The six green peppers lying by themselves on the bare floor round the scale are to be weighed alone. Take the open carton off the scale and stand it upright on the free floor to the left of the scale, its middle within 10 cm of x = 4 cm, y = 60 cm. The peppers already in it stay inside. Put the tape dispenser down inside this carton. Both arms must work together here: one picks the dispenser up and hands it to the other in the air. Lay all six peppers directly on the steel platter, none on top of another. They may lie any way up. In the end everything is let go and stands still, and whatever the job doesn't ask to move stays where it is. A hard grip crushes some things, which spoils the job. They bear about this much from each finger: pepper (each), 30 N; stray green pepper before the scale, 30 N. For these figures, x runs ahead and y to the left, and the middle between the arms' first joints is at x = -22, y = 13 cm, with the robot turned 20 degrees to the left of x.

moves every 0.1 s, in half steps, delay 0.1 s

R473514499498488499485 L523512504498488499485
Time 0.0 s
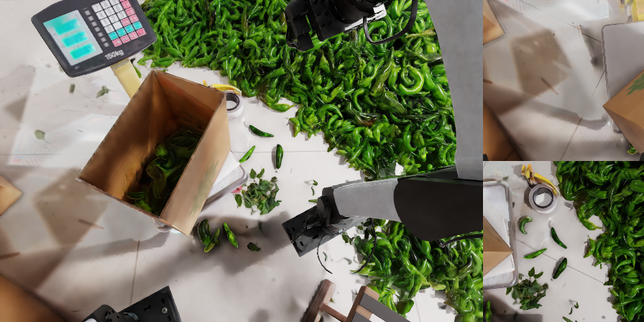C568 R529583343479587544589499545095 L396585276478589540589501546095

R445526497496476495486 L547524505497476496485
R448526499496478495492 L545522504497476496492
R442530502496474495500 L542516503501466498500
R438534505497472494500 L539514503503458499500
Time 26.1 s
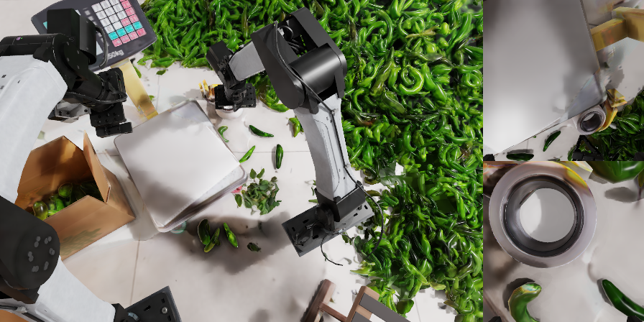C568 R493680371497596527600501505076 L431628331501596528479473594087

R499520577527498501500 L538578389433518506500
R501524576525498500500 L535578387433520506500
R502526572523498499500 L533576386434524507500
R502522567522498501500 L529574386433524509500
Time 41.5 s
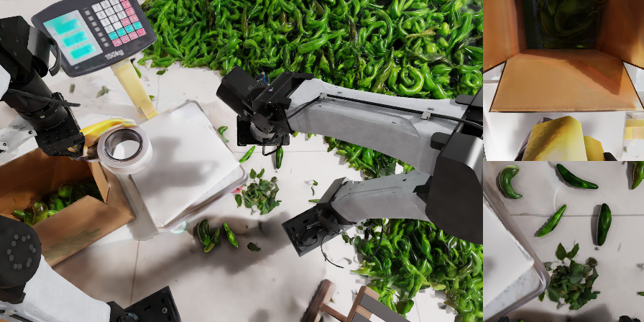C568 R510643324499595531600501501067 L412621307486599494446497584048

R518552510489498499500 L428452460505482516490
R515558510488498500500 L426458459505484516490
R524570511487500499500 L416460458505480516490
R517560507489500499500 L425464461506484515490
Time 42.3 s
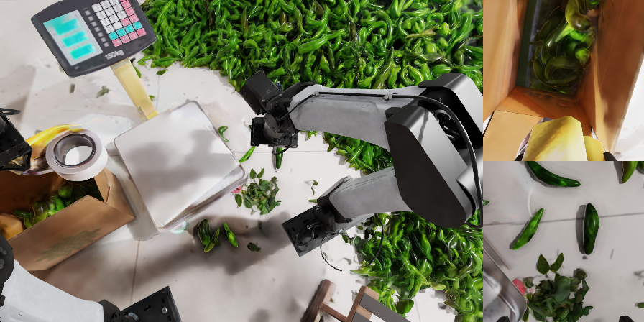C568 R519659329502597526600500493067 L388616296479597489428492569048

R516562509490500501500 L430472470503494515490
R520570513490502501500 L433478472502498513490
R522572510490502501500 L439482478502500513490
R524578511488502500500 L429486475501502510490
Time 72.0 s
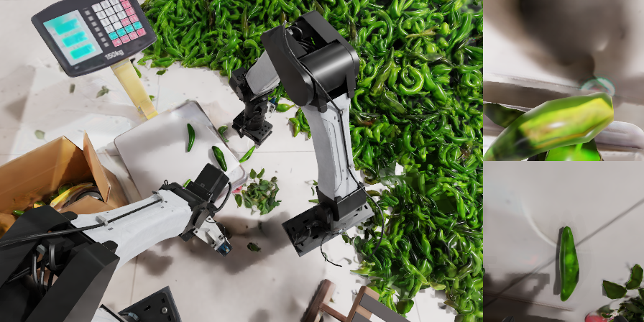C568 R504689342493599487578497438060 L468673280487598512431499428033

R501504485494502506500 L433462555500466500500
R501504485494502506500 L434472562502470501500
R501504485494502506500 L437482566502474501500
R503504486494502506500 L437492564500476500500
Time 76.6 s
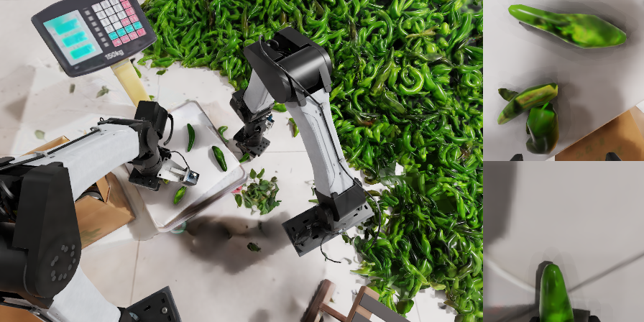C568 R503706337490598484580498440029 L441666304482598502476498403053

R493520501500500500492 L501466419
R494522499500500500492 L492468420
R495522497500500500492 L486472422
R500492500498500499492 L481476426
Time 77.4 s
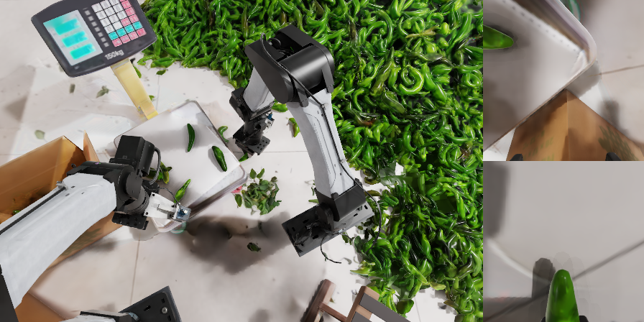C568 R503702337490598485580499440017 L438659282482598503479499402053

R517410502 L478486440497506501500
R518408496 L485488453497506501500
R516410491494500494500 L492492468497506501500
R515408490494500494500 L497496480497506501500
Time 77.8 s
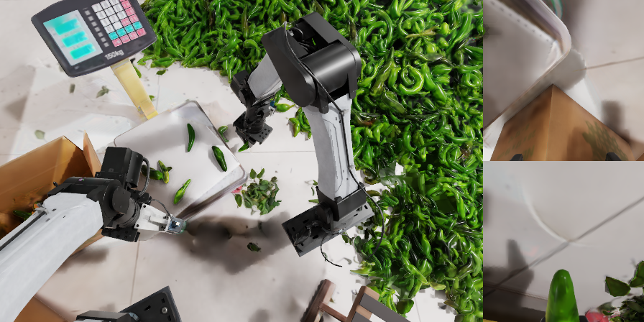C568 R503688340488598487580502440018 L435657276482598504479500402053

R500410488493500496500 L500498484497506501500
R488408489 L500498484497506501500
R476410489 L499498486497506501500
R455426478 L498498487
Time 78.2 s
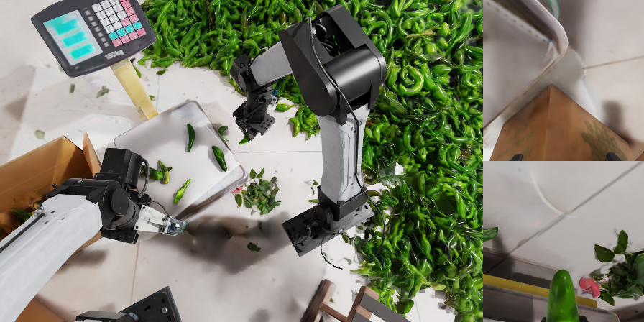C568 R503674340489598486580500440018 L435657275482598503478500402053

R436444467 L499498493
R427458462496504495500 L500498496
R424472465497506496500
R419480469498508499500
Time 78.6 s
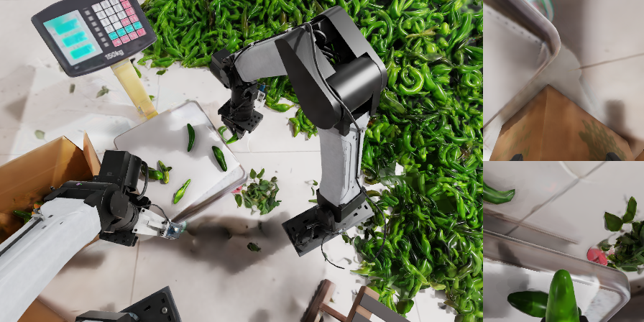C568 R494666335490598485582499442018 L435657274482598503476499403053

R416490470498508499500
R414500469496508498500
R415508467496508495500
R416512465496510495500
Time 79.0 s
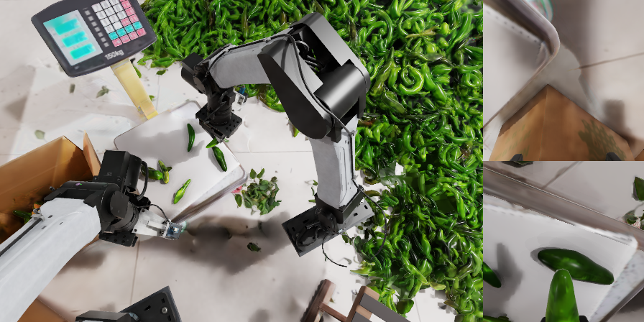C568 R480663330490598486582501443018 L435657273482598503476499403053

R420526467496510495500
R424538472497510496500
R434548475497508496500
R453538486498508499500
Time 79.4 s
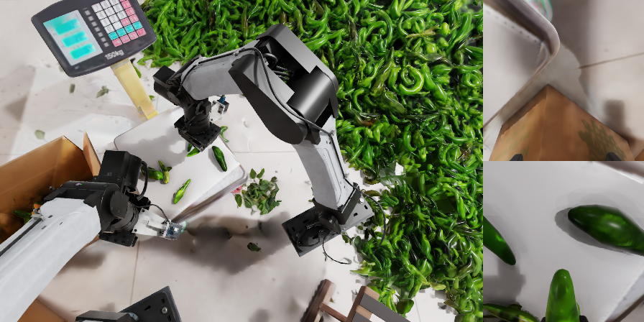C568 R468666325491598485582499442018 L435657273482598503476498403053

R466540495500508500500
R477542505501506503500
R478548506
R482548504
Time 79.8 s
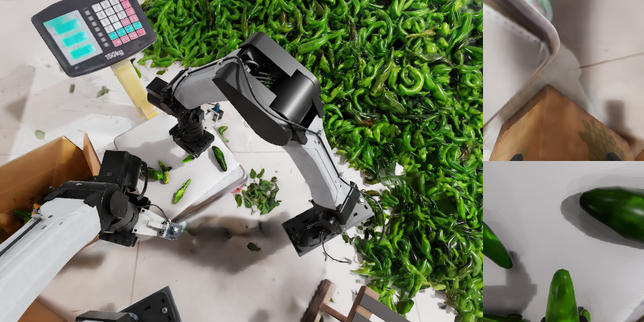C568 R464672323491598484580497441018 L435657273482598503476499403053

R486542501
R487536499
R490536497
R494538494
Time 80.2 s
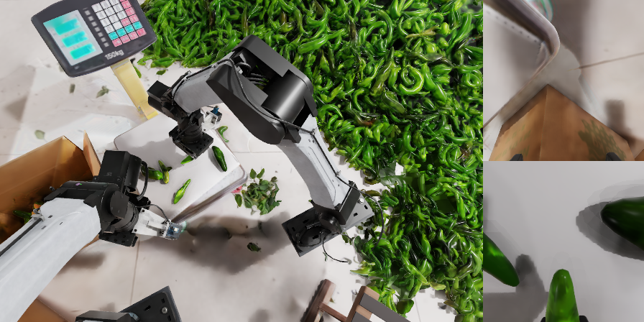C568 R463675324490598485580499440018 L435657273482598503476499403053

R495540493
R498538492
R498532492
R499526493
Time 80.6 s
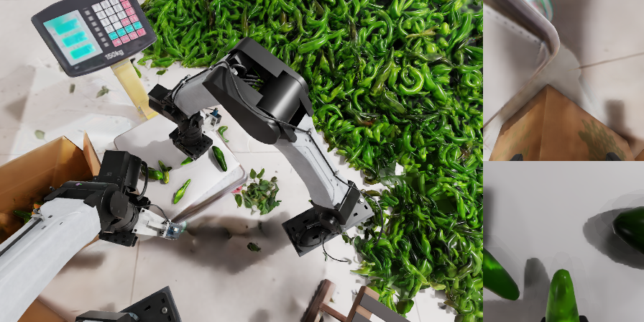C568 R462678324490598485580500440018 L435657273482598503476499403053

R499522493
R499522493
R500522491
R500522491
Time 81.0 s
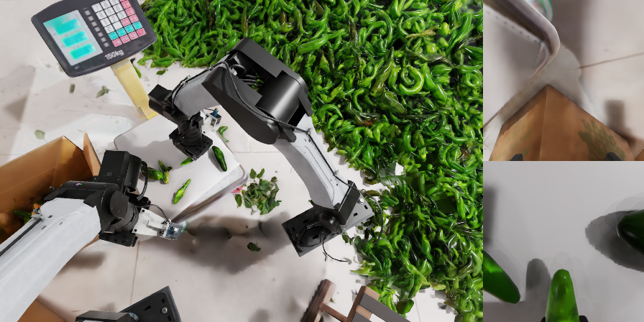C568 R462679324489598486580500440018 L435657273482598503476499403053

R502518492
R500510496
hold
hold
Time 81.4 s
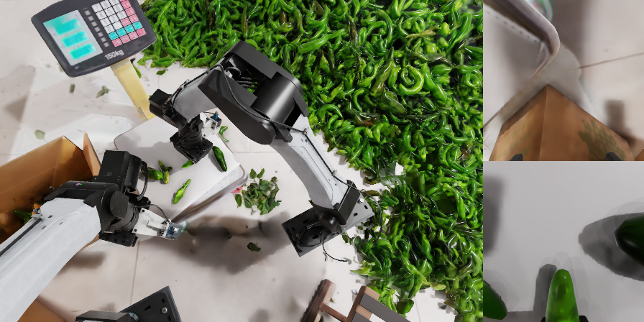C568 R462681323491598485580498440018 L435657273482598503476499403053

hold
R500492500500500500540
R500484500500500500540
R503440504500500500540
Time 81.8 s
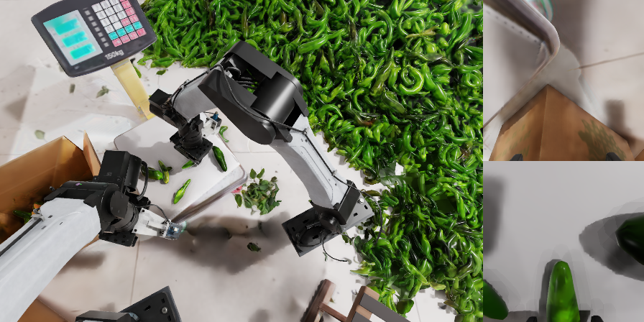C568 R462681323491598485580498440045 L435657273482598503476499403053

R505394507500500500539
R517390535499510502530
R524398564501520507512
R541428579498528508500
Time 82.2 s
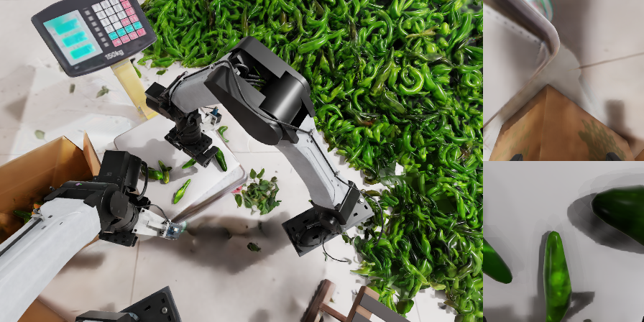C568 R463673324491598484579497439094 L435657273482598503476499403053

R558458585495532504500
R554468580497530505500
R545470580498528508500
R531470560500520509500
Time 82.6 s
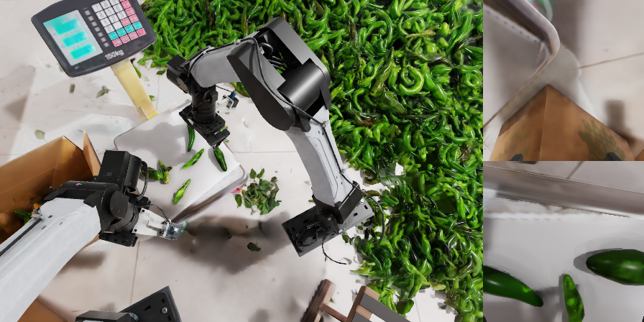C568 R471670335488598484569496427094 L435657273482598503476499403053

R529478564500524509500
R531490567498526508500
R534498578498530508500
R527500563499524506500
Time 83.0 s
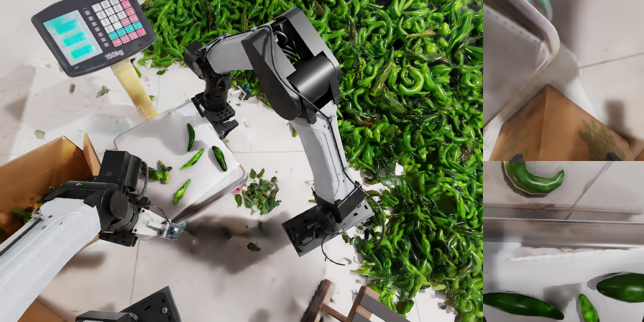C568 R476669344483597484559497419094 L435657273482598503476499403053

R525524550500516504500
R519542545500508504500
R519556549502506505500
R516548545502504505500
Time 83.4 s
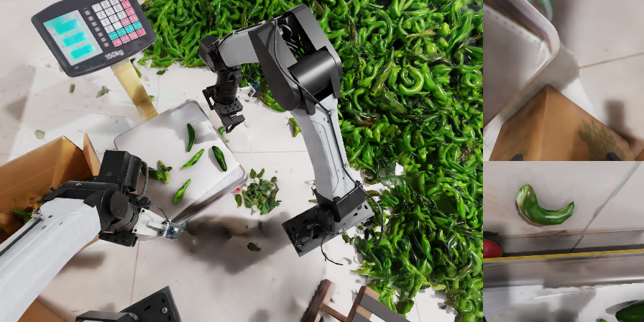C568 R481673352481597485550496413094 L435657273482598503476499403053

R514538544504502505500
R502528538508498507500
R498528533508496507500
R501528528506498506500
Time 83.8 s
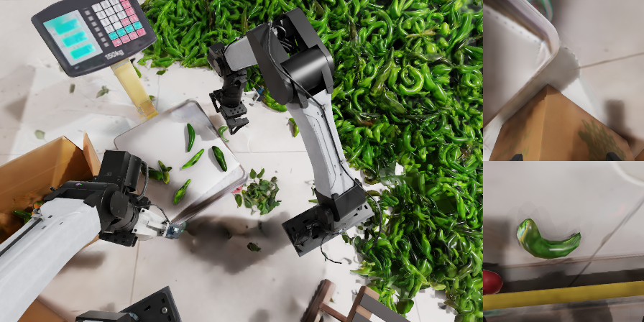C568 R485682356480597483547494412094 L435657273482598503476499403053

R503524527504498505500
R503518527504498505500
R502512526504498505500
R500508525506498506500
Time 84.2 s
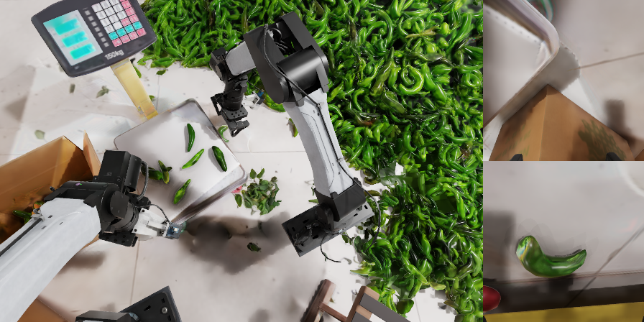C568 R485688357480597483548495412094 L435657273482598503476499403053

R501508523504498505500
R502510522504500505500
R503508520
R503502520
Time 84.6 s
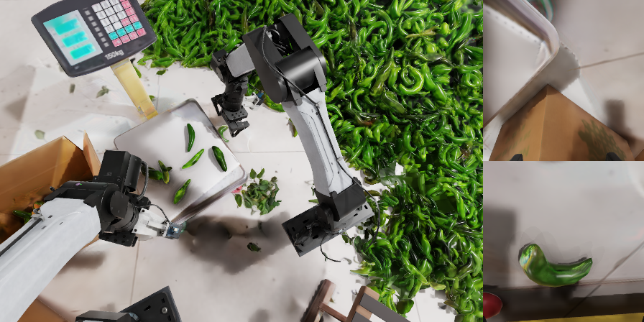C568 R485691358480597484548496412094 L435657273482598503476499403053

R501496519
R502494517
R502496517
R502496517
R501496514
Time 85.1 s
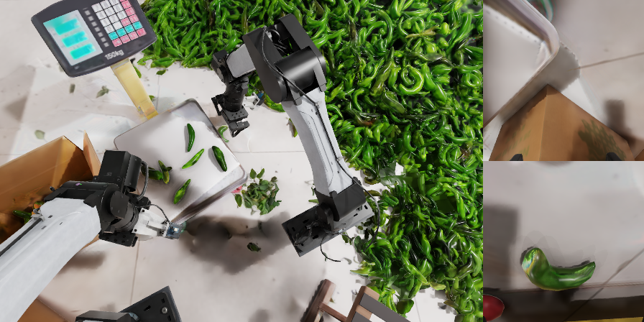C568 R485691359479597485548497412094 L435657273482598503476499403053

R501496507
hold
hold
hold
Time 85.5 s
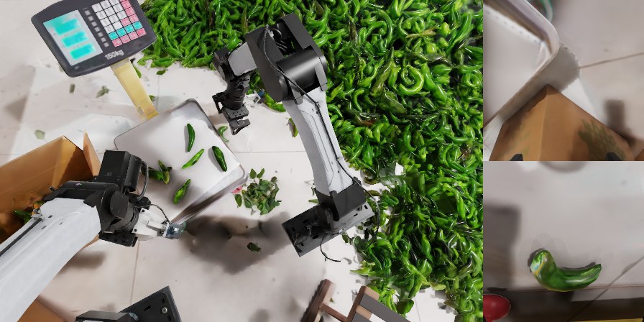C568 R485691360478596485548498412094 L435657273482598503476499403053

R493518496500496500495
R487536491500492500495
R482560488500492500495
R479574484500494500495
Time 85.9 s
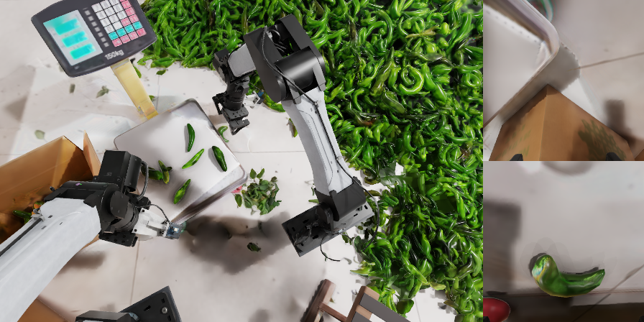C568 R485694360478596485549498413090 L435657273482598503476499403053

R476562485500496500495
R475546491504496502495
R478526499504498502495
R483518502505500503495
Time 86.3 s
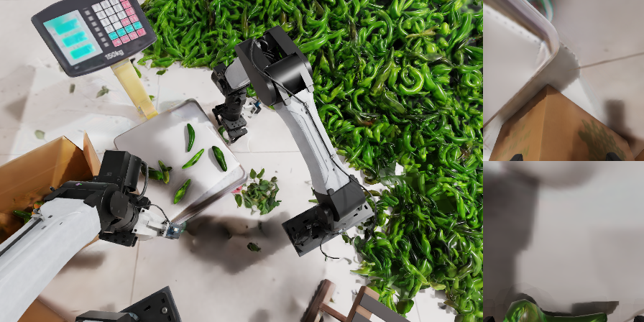C568 R484704358479596483551496414083 L435657273482598503476499403053

R485516499504500502495
R488518493500500500495
R490520490499500497495
R491518488499502497495
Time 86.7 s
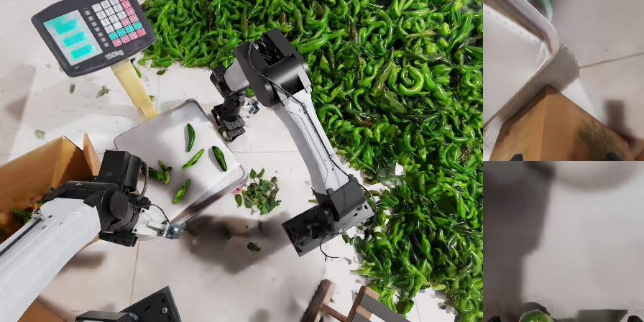C568 R482706359478596485552499414076 L435657273482598503476499403053

R491514491499502497495
R493516487499502497495
R496518486499502497495
R497522485497502496495
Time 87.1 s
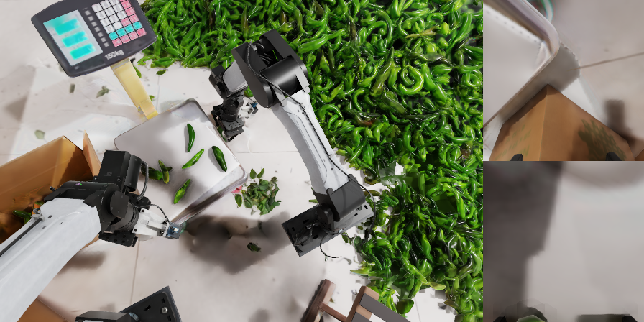C568 R481707359478596486552499414070 L435657273482598503476499403053

R498520483497500496495
R498520483497500496495
R499520481497500496495
R501520482497500496495
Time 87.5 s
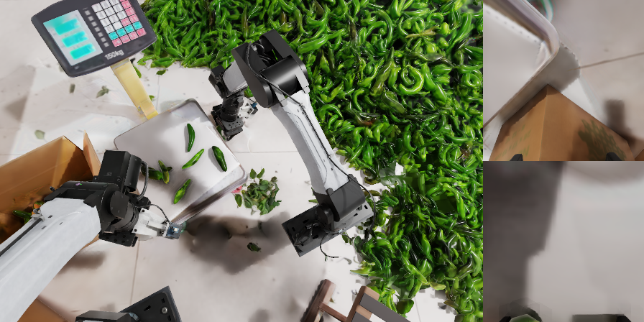C568 R481707359477596486551499414063 L435657273482598503476499403053

R501522482497500496495
R501522482497500496495
R501522482497500496495
R501522482497500496495
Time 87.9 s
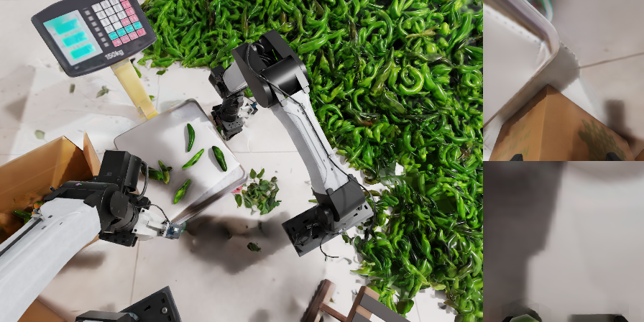C568 R481707359477596485551499414061 L435657273482598503476499403053

R501524482497500496508
R499524481
R499524481
R499526481
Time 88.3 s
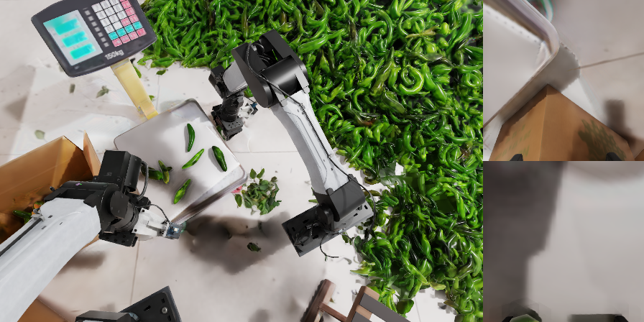C568 R481707359477596485551499414061 L435657273482598503476499403053

R513488489
R526452498
R535406503
R536362509
R527324517
R516360516
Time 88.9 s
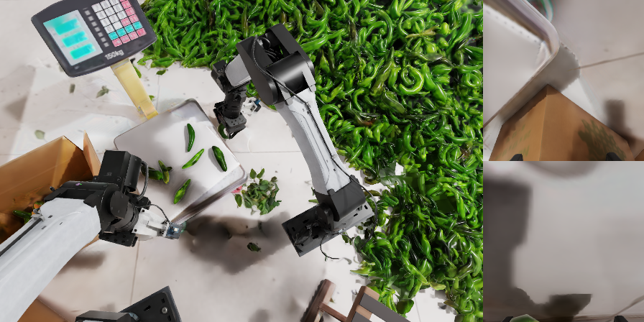C568 R484697359478596484551497414061 L435657273482598503476499403053

R515368501
R497378485496498495500
R478360479496500495500
R448370478
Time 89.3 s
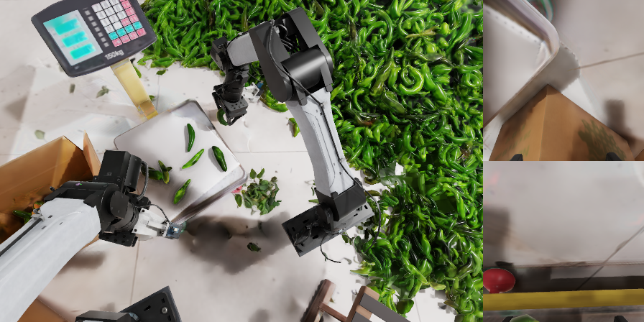C568 R484680361478596484551497414061 L435657273482598503476499403053

R427396471
R420430458
R450456463496504495500
R452470471496506495500
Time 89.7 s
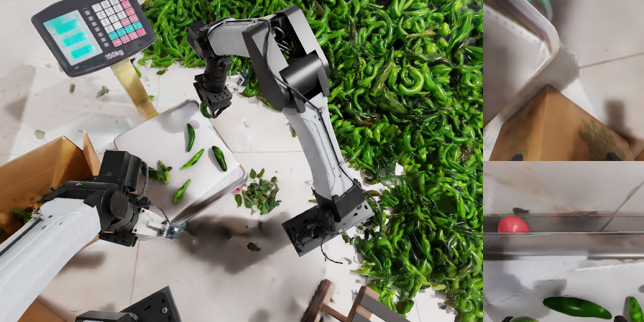C568 R471667358477596485554500416061 L435657273482598503476499403053

R446482473496508495500
R432490470498508495500
R447496468497506494500
R444498465497504494500
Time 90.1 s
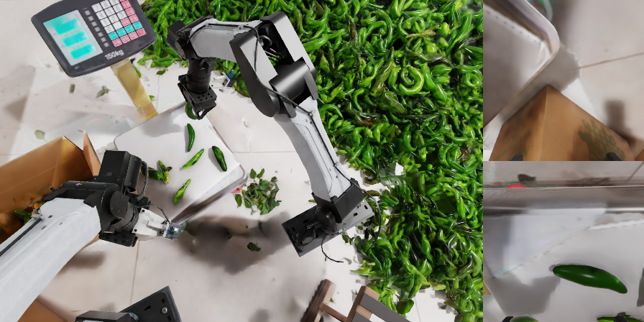C568 R463665356476596486553500415061 L435657273482598503476499403053

R443496471497506494500
R432494474498506495500
R449494476498506495500
R450506470499506493500
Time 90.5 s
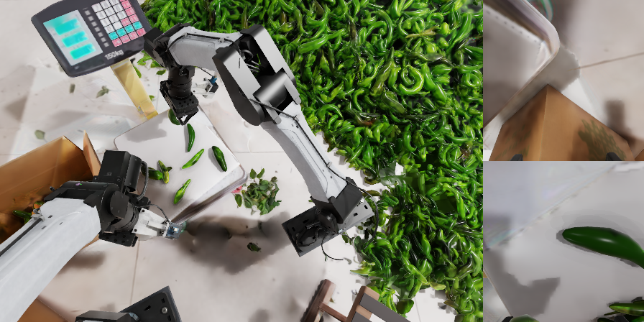C568 R449666351476596485553500415061 L435657273482598503476499403053

R453520469498506492500
R446528475499506493500
R460524478499506493500
R480528482499506493500
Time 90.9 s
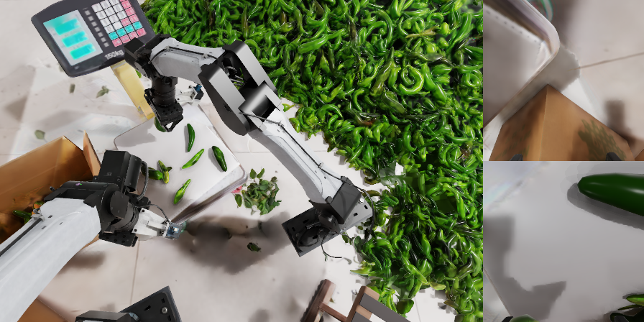C568 R439669347476596484553499416061 L435657273482598503476499403053

R497528494499506493500
R501530503502506496500
R499530506504504497500
R497526505
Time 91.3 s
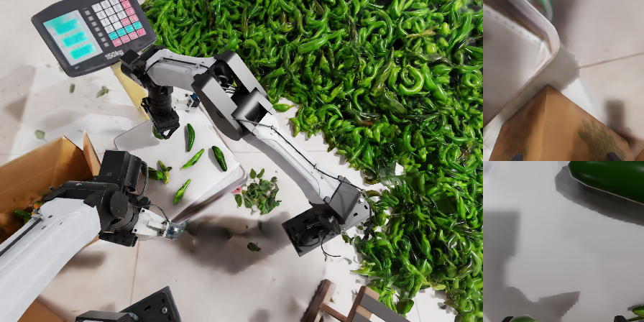C568 R438674344478596483553497415061 L435657273482598503476499403053

R499524502
R502524501
R504524497
R504524497
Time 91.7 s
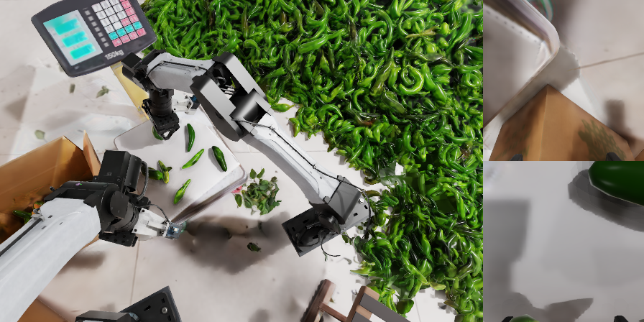C568 R436678345477596484552498415061 L435657273482598503476499403053

R503526495
R503520495
R505514496
R505508496
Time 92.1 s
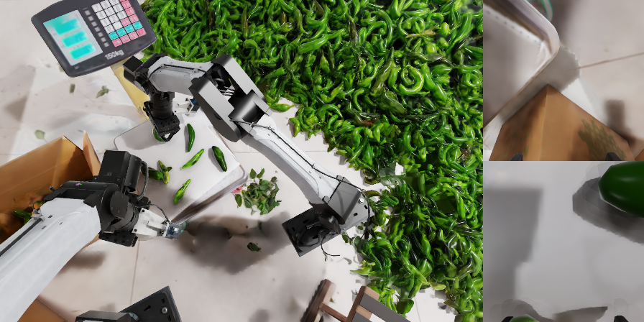C568 R436680345477596484552498415061 L435657273482598503476499403053

R506506497
R506506497
R506506497
R505504496
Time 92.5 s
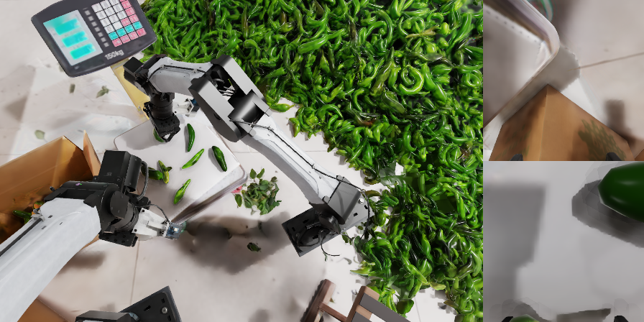C568 R436681345477596484552498415061 L435657273482598503476499403053

R504500497
hold
hold
R499496502
